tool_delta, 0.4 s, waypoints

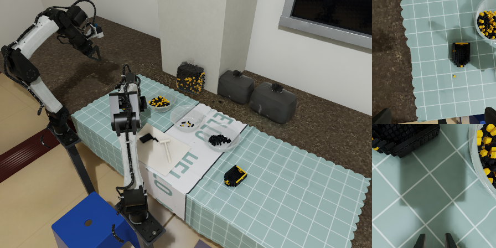R -238 843 987, -1 89 46, 98 -9 20, 19. L -443 611 1126, 33 89 31, 71 -2 -70, 94. Camera 921, 0 69 73, 100 0 0

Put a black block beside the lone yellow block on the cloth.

R425629444465473566499 L500500500
